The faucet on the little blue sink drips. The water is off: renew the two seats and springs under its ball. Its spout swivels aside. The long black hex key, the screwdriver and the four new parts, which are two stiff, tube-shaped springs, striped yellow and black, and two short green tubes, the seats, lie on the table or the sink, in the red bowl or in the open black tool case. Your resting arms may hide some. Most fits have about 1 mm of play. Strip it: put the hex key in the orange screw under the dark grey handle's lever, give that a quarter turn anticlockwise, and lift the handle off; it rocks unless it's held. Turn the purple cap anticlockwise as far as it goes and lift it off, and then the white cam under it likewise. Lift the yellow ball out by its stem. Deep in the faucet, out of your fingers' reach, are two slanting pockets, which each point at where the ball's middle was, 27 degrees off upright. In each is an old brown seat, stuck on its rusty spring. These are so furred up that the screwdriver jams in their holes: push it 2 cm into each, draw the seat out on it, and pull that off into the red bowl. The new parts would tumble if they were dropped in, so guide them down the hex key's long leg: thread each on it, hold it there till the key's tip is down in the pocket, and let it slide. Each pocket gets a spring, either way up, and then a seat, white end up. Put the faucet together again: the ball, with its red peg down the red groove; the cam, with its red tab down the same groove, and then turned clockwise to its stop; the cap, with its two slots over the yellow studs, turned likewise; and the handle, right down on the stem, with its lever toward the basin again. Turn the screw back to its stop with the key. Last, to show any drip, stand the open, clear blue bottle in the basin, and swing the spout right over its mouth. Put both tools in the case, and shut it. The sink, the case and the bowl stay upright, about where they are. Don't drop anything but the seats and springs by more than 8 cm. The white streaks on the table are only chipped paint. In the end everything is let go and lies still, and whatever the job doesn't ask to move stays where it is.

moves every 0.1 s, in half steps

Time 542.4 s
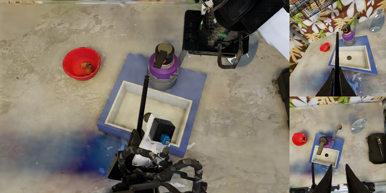C561 R535606336504592539599500490030 L499631302493535593592538493010

R558518550496488499500 L504486515509492458491
R532520539496488501500 L501488512507494467491
R532522541495486505500 L502486514509494464491
R536526546495484512500 L504484515510492460491
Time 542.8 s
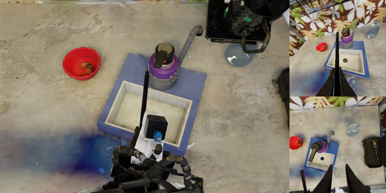C561 R544606343503592539600500491030 L500631303496534594597524495010

R533524545493484512500 L504484515510492462491
R517524533494484524500 L507482519510490454491
R488524516494478537500 L508480521511490449491
R466526503492474548500 L510476522513490440491
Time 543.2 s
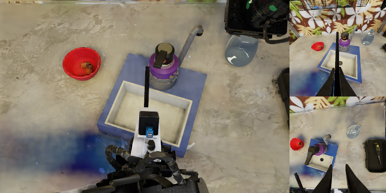C561 R550609347493593536599511493030 L503630305500532595600506498010

R460516497494474554500 L512474522514490438491
R455506496497476557500 L515472523513488434491
R450504493498476559500 L517470522513488434491
R448504492498476561500 L515470523515488434491
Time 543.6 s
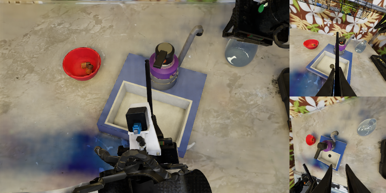C561 R548611345469589532594534497030 L506628308505527596598479501010

R450504491498476561500 L513470523515488434491
R452500491498476561500 L513470523514488432491
R452496492501476562500 L515466523514488430491
R452494491501476562500 L517470524512488432491
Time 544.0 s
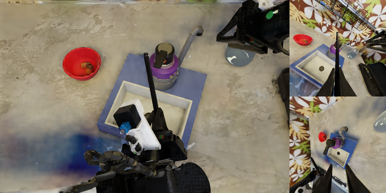C561 R544613343445579527582557500030 L509625310508520598588452502010

R453494488501476562500 L520476526513488434491
R455490488503476563500 L525482530511490435491
R457488487501476564500 L527486532511490437491
R459486486501478564500 L530482533511492435491
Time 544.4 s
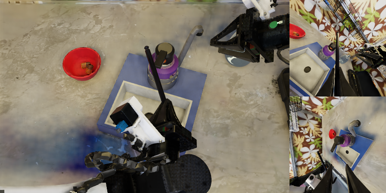C561 R540614342425563521565576504030 L514624314509513599572430503010

R461482486501478564500 L532476533510492433491
R462482483502480566500 L536470534512492430491
R467480484502480566500 L538462533511492428491
R469476484502480566500 L536464534512494430491
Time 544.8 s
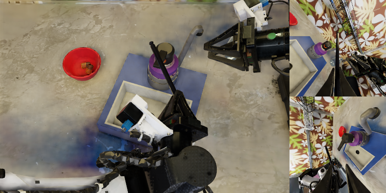C561 R535616340410541516542591503030 L520622318508507599550414502010

R470472483504480565500 L532466533512494430491
R480470487506482550500 L532470533512494430491
R487466491509484533500 L532470533512494430491
R495462495514486519500 L522476525510496447491
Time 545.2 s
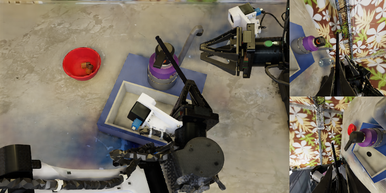C561 R532615339403523513523597503030 L526620323505500600525403499010

R498476492510488514500 L519476522509498452491
R498484492507490510500 L516478520508498454491
R500488492507492509500 L520480521508498454491
R500494492504492507500 L514486519507500465491
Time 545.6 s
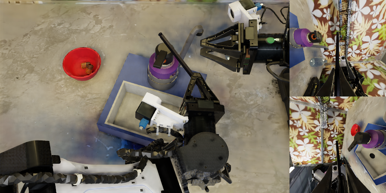C561 R532612339402518511519598508030 L529617325501497600506400497010

R500502492501496504500 L511490516507500471491
R500506494 L511490516507500473491
R501508496 L513488517507500471491
R499504498 L514490519506500469491
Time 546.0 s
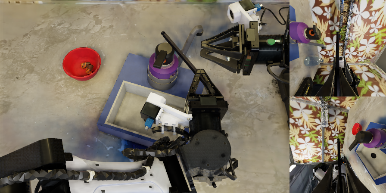C561 R532612338402517509517598508030 L531616326500495600496400495010

L513492517506500469491
L511494516506502476491
L507498510504502484491
L502498508503502489491
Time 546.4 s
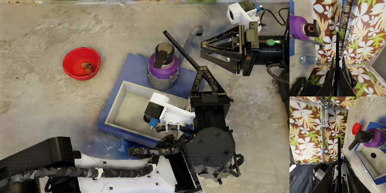C561 R532612338402517509517598508030 L533615328498494600489401493010

L502498508504502491491
L502498508504504491491
L502498508504504493491
L504500507503504495491
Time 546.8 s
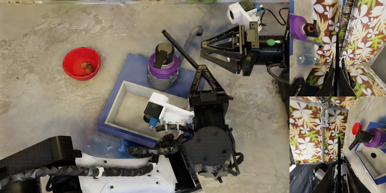C561 R532612338402517509517598508030 L532615328497493600486401493010

L505500505
L507500502
L506500500
L504500499
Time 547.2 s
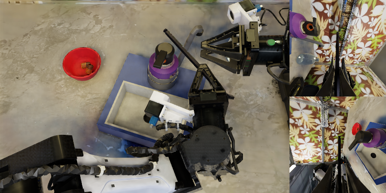C561 R532612338402517509518598508030 L533615329499492600484402492010

hold
hold
hold
R484504500
R469508502500498500500
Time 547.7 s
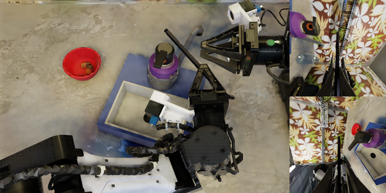C561 R532613338402517510518598507030 L533615329499492600484402492010

R464506504
R464502506
R469504509
R475508509
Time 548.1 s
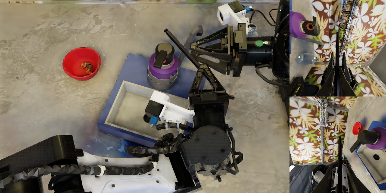C561 R526613338402517509518598508030 L533615329499492600484402492010

R478508510
R480508510
R478510510
R478514510
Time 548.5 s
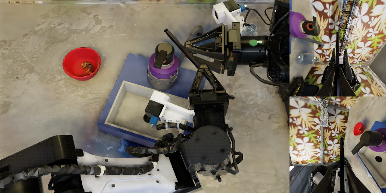C561 R524612338402517509518598509030 L533615329499492600484402492010

R482516509
R488518510
R492518508
R494516508
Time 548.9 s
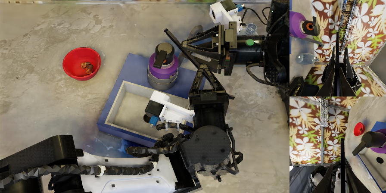C561 R523612338402517509518598509030 L533615329499492600484402492010

R494516508
R493516506
R493514506
R497506503
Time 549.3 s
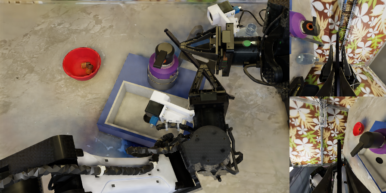C561 R522614339402517509518598508030 L533615329499492600484402492010

hold
hold
R500498500500500500470
R500498500500500500470
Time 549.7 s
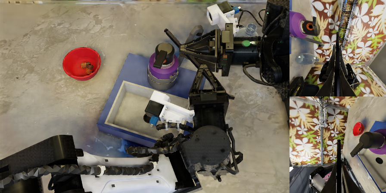C561 R522614339402517509518598508011 L533615329499492600484402492010

R500498500500500500488
R500498500500500500491
R500500500500500500491
R500500500500500500491
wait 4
L498500501500500500521
L498500501500500500521
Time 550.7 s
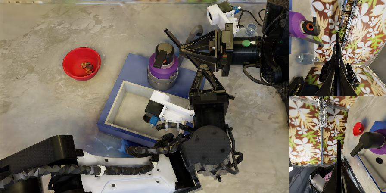C561 R522614339402517509518598508010 L533615329499492600485402492021

L500500500500500500517
hold
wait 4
L502502470
L502506441
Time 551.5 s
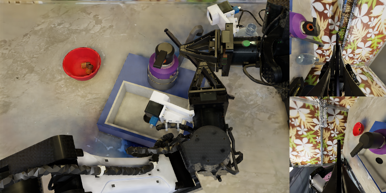C561 R522614339402517509518598508010 L533615328498492600484402492029

L501506429
R525510487505506495491 L496508435
R549520474511512487491 L485506452
R570530460515518479491 L476504467
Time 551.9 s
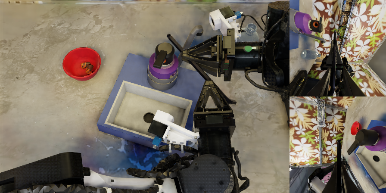C561 R525617337403520511521597508010 L534616318500492600485401492029

R558514469516514483491 L478500479
R557516466517514481491 L456482489
R560526463517514479491 L436470493
R572536451518518476491 L416454496
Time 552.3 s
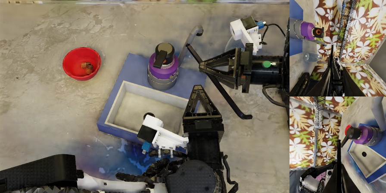C561 R534620332406528521531594513010 L528616316498493600488401493029

R580534451520520474491 L437450499502500493500
R577534448522518473491 L465466501502502493500
R575534448520516474491 L488492503
R574538446519516472491 L495506504
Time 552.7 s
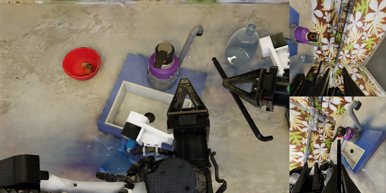C561 R547625325413536535544588518010 L523610316498492600484402492029

R574540446519516472491 L495504504
R572540445517514472491 L497504503
R572540445517514472491 L497500503
R570540445517514472491 L498496501
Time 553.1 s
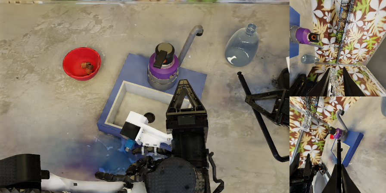C561 R559630318424543548557579520010 L522611316499492600485401492029

R568540446515512473491 L498494501
R568542454514510469491 L498492501
R571544464512508468491 L498494501
R560542469510506468491 L498496501
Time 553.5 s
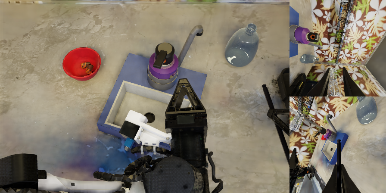C561 R572635313436550559571568520010 L522611316499492600484402492029

R560544483507504467491
R561548496504504463491
R555542503501504466491
R559542517500504463491
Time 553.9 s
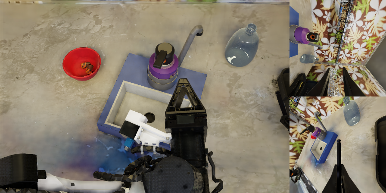C561 R581642313447559561582555518010 L522611316499492600484402492029

R562540530501504460491
R559534532501504465491
R565530540501506460491
R573526546503506458491
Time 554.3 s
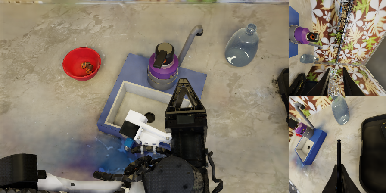C561 R589649317459568560590542514010 L522611316499492600484402492029

R569520545503506460491
R574518550505506457491
R572516549505506457491
R570514549505506459491
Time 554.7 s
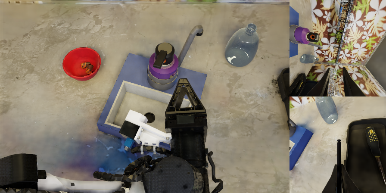C561 R599655323473575560596525511010 L522611316499492600484402492029

R554504537506504469491
R546500533507504473491
R542496530506504476491
R540498531504502476491
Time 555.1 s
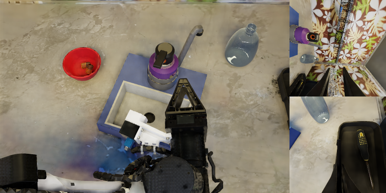C561 R604658327483578560599514509010 L522611316499492600484402492029

R537496527504502478491
R534494524505502482491
R529492521504502484491
R525494522505502486491
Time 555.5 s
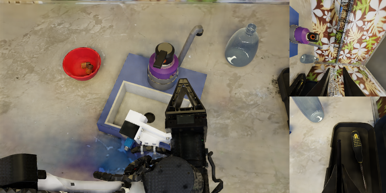C561 R608660329489579560599507508010 L522611316499492600484402492029

R525492522505500486491
R524492520505500486491
R521490517505500488491
R517486516506500490491
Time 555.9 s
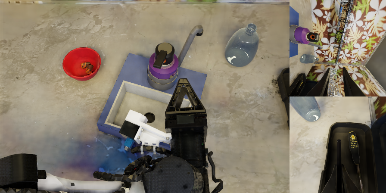C561 R610661330493580560600503508010 L522611316499492600484402492029

R512486513504500493491
R510486512505500495491
R507486510
R507486510
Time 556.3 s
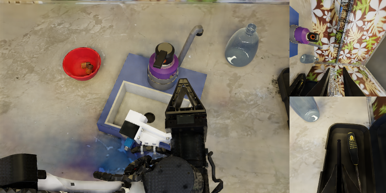C561 R611661331494579561600502508009 L522611316499492600484402492029

R505488509
R504492507
R501496502
hold
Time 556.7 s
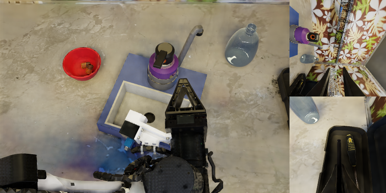C561 R611660332495578562600500508009 L522611316499492600484402492029

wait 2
R498510517
R497520534
R498528544
R502528543
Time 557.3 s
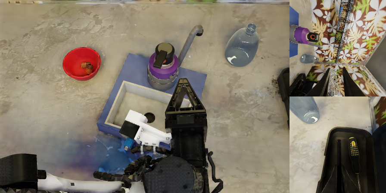C561 R610663336494579561599500510009 L522611316499492600484402492030

R504520538
R506516529502506501491
R506516521502506501491
R506518513502506501491
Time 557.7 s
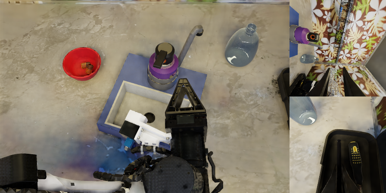C561 R610666340495579561600499510010 L522611316499492600484402492030

R504514507
R501516504
R500522500
R499530496497504505491
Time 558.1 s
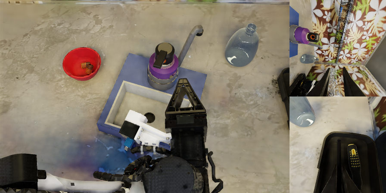C561 R611667342496577563600498509010 L522611316499492600484402492030

R498530492495504505491
R495524489495504505491
R495520489495504505491
R494518487495504505491
